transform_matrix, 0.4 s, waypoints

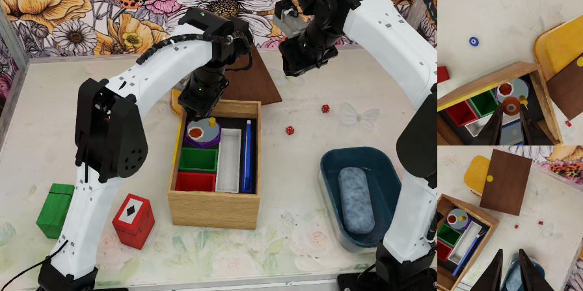R 398 -151 245, 40 15 -90, 42 -91 3, 26. L 363 55 160, 18 18 -97, 86 -50 7, 26. Camera -240 47 813, 61 -4 -79, -6 -100 0
right matrix: 0.813 0.418 0.404 0.398 0.390 -0.908 0.154 -0.151 0.432 0.032 -0.902 0.245; gripper: 0.026
left matrix: 0.472 0.862 0.185 0.363 0.846 -0.502 0.180 0.055 0.248 0.071 -0.966 0.160; gripper: 0.026

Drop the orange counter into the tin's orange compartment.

right matrix: 0.812 0.422 0.402 0.399 0.392 -0.906 0.160 -0.151 0.432 0.028 -0.902 0.245
left matrix: 0.481 0.864 0.150 0.359 0.840 -0.503 0.202 0.060 0.250 0.029 -0.968 0.142; gripper: 0.000
